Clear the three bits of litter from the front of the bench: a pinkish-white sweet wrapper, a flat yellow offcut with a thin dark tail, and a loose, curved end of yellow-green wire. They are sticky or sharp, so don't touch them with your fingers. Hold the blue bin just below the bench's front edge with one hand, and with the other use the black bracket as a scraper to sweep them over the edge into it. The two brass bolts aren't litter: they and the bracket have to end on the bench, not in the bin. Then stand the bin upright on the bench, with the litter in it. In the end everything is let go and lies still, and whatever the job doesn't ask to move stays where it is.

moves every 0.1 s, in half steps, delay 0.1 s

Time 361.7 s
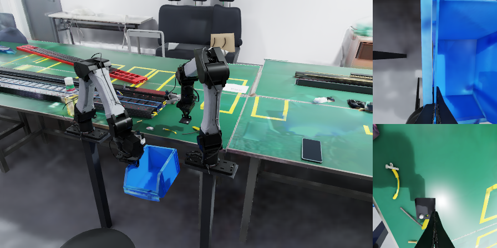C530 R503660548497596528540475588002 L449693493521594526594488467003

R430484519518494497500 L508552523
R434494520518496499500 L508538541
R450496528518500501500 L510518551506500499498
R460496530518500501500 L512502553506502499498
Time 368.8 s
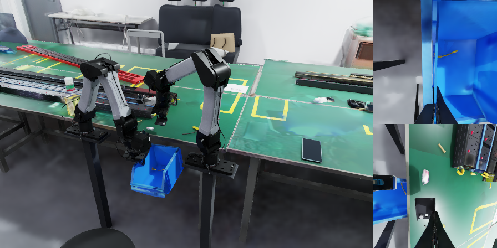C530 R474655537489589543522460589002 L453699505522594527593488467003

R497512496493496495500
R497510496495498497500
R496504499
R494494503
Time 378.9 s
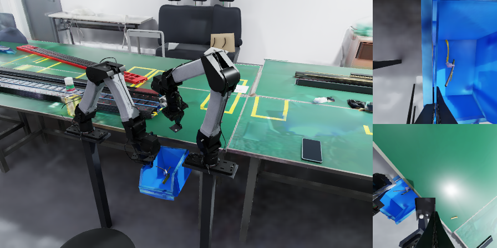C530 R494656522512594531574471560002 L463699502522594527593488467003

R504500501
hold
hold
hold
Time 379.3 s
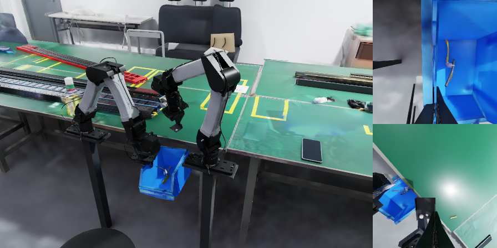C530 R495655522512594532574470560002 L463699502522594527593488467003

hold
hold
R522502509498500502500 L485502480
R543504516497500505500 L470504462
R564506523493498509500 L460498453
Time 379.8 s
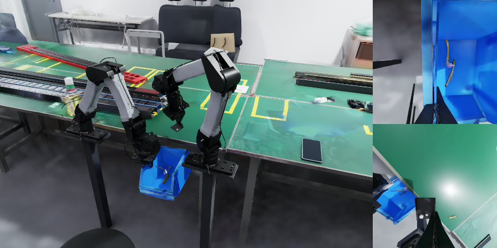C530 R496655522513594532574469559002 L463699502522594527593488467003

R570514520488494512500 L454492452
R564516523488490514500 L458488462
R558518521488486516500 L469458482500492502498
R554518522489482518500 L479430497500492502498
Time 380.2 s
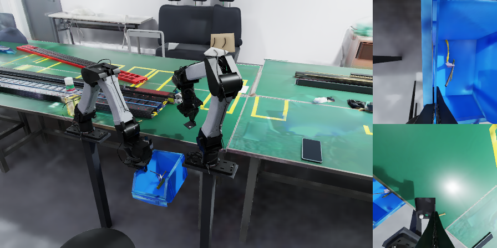C530 R512655527512595528580474555002 L457699492523594526593487464003

R554518524489482518500 L486404504500494500498
R527514516492482515500 L492420503
R525518516492480515500 L491422505
R530518522493482517500 L484422513505498503498
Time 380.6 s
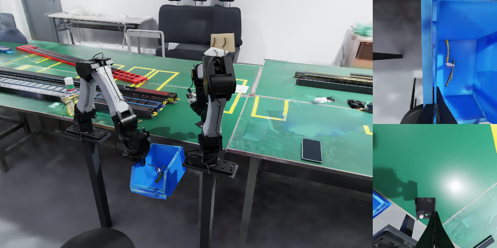C530 R524656530508597523580480556002 L456687491524594525593485467003

R551518529493488519500 L480410515507498503498
R535512529496488517500 L483420511
R529508532498484516500 L485416508
R535510529499484518500 L483416511
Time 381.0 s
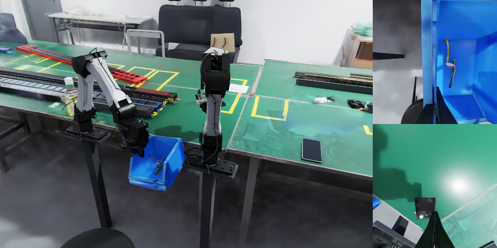C530 R534659531503598518581487557002 L456676491523594525593486467003

R551514531497488519500 L482404513505500503498
R536514525498488516500 L483420511
R519516521498486516500 L481418511
R513518520500486516500 L478416514507500503498
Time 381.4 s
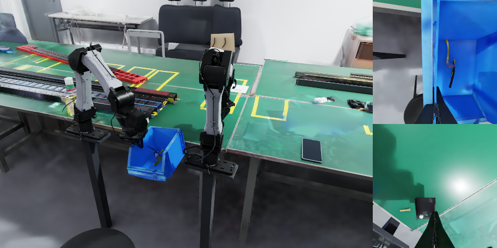C530 R544660534499599515581492558002 L455664491524594525593485467003

R517522520498490516500 L478404514507500503498
R513518518498494514500 L481418511
R501522518502492512500 L486420526
R492526515504492512500 L488422542505498503498
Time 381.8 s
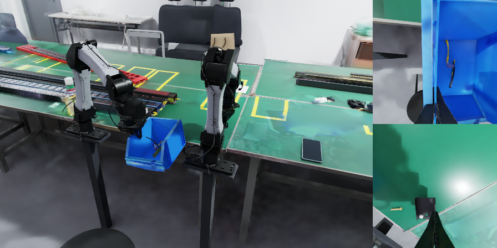C530 R549663536495599513580496560002 L455653491524594525593485467003

R492534513504494512500 L494416554507500505498
R491542507502496512500 L507432570505500503498
R486546502500498512500 L513456585505502503498
R482546501500498512500 L517478595505504505498
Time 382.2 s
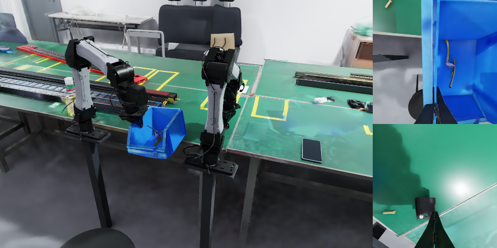C530 R550666538495599515579495562002 L457643498523594526594486469003

R482536503500498510500 L509490571505506507498
R482528503500498510500 L510498565505508507498
R482520501500498510500 L516500564503510506498
R482520499498498510500 L522500576503510504498
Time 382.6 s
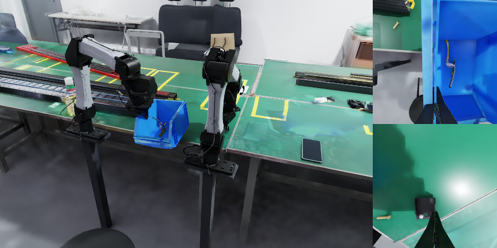C530 R550668538495599515579494562002 L460641511520594528595489470003

R479520495498498512500 L518496562500508500498
R479520495498498512500 L519494560500508500498
R481516497498498510500 L523496559500510500498
R488508500499498506500 L531498570498510498498
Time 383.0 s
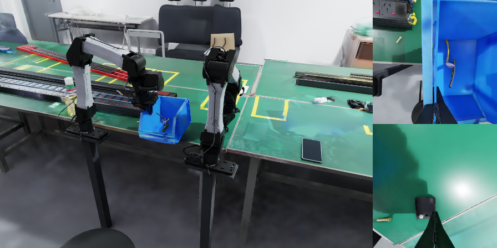C530 R549670538493599515579497562002 L463642522517594529595493470003

R492504501 L525498559500508498498
R494504501499500504524 L529498556500508498498
R494504501499500504524 L531500556500510500498
R496502499500500502516 L539500567498508500498
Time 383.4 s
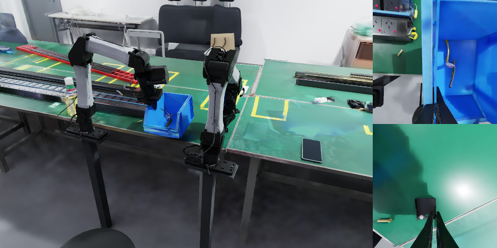C530 R549671538490598514579499562016 L467642534516594529595493470003

R500496500 L537500555500506498498
R504480497 L543500554499508496498
R508464497 L545498556499510496498
R509450495 L551498567497510496498
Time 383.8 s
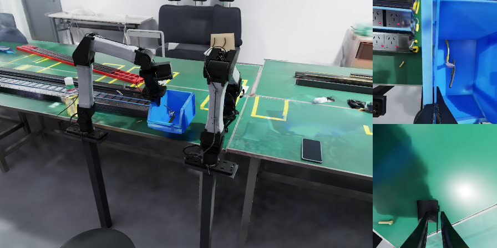C530 R548672537489598514579500562025 L470642545513595529595496470003

R510450497 L545498556499506496498
R516432496501500496507 L542504550499508496498
R523418488500500498507 L542512548499508496498
R522426486 L538510537497508496498
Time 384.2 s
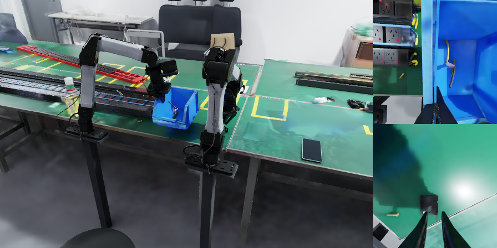C530 R548666537489598515578500562029 L474643555512595529595497469003

R526426484500500498520 L533516527499506494498
R521434477496498499520 L528516510499506492498
R523436478496498499510 L525518502498506490498
R522438483 L520524501497504492498
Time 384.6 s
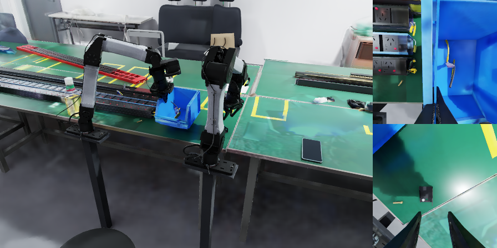C530 R552656537489598515579499562051 L477645560512595529595497469003

R517446481 L516526500497504496498
R511458482 L514520500
R510464484500500498509 L514522500
R508464487500500498509 L512524498
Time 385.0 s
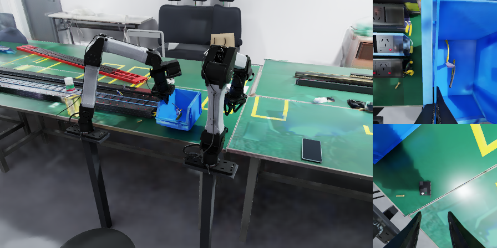C530 R555651536489598514578500562053 L478647561514595529594497467003

R511462490502500498505 L510528498
R513460492 L510528498
R513462490 L510528498
R511464490 L512526498
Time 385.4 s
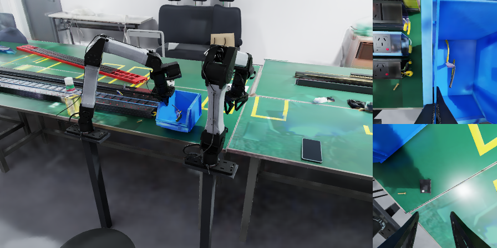C530 R556648535489598514578500562060 L478650560513595529594497467003

R509468491 L512522498
R507474491 L512518498
R505478491 L510514498
R505480493 L510512498
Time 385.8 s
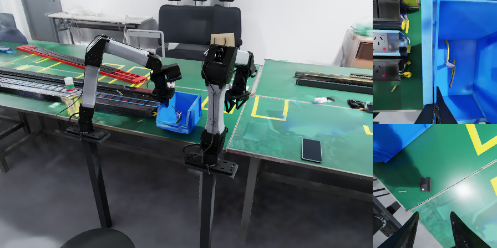C530 R557646535489598514578500562060 L478652561514595529594497467003

R505480495 L510512498
R505480495 L508510499
R503482495 L506510497
R501486496 L506508499
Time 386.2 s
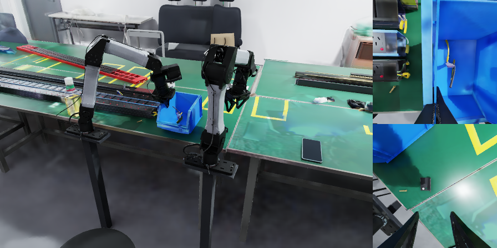C530 R557645535489598514578500562060 L478652561514595529594496467003

R502494498 L504506497
L504504497
R502502500
hold
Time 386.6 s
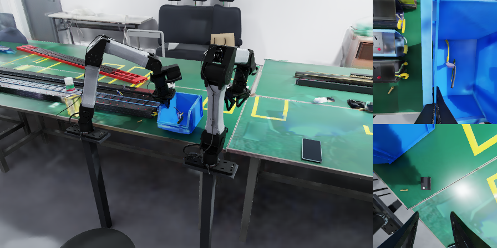C530 R557643534489598515578499562060 L479653561515595528594495467003

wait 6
L496502501498500500514
L494502501498500500514
L488498502500500500525
L474494502501500504515
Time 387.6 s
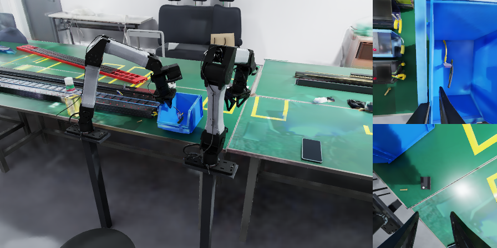C530 R557643534490598515578499562060 L480653560518594528594492467019

L469476495501500506508
L466454489501500506500
L463416481501500506505
L460384478501498504505
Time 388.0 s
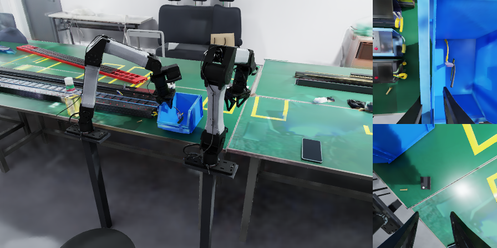C530 R557643534490598515578499562060 L479652560516595527594493466031

L460366480502498502534
L449370486501498506532
L445400494502496510530
L443428497500496514514
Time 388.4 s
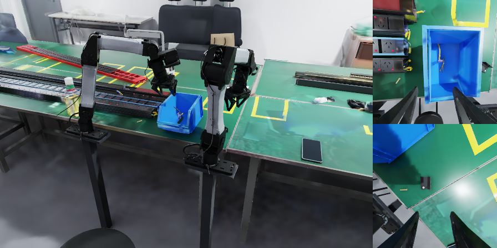C530 R557643534490598515578499562060 L480635558521594528593489466066

L447460498500496514507
L453476497500496512500
L461486498502498510500
L467486499501498508500
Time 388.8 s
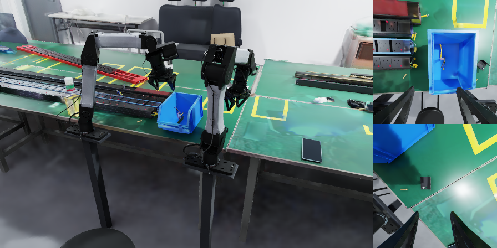C530 R557644534490598515578499562060 L477628558518594527594492466079

L471484498501498506500
L472484500
L478484499
L484484500
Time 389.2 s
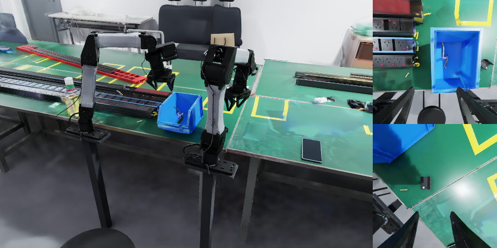C530 R557644534490598515578499562060 L475628557516595527594494466079

L492488501
L496494503
L501500504
L503502504
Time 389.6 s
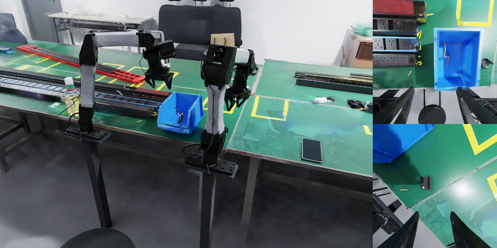C530 R557644534490598515578499562060 L473626557515595527594494466079

hold
hold
hold
hold
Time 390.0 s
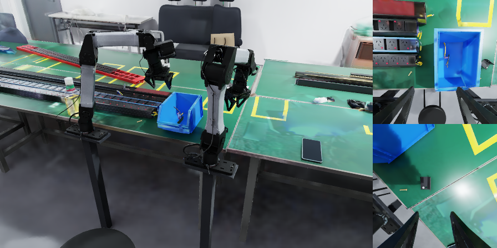C530 R557644534490598515578499562060 L473626558515595528594494466079

hold
hold
hold
hold
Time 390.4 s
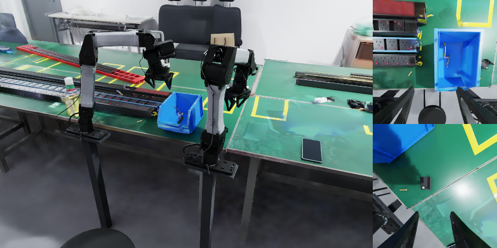C530 R557644534490598515578499562060 L473626558515595528594495466079

hold
hold
hold
hold
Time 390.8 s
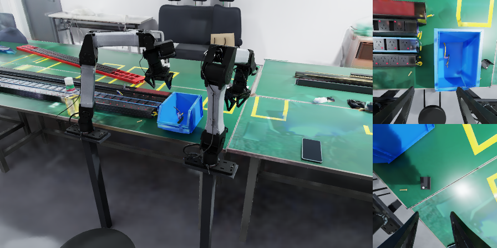C530 R557644534490598515578499562060 L473626558515595528594494466079

hold
hold
hold
hold
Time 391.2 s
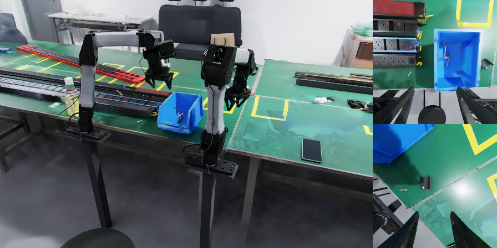C530 R557644534490598515578499562060 L473626558516595528594494466079

done
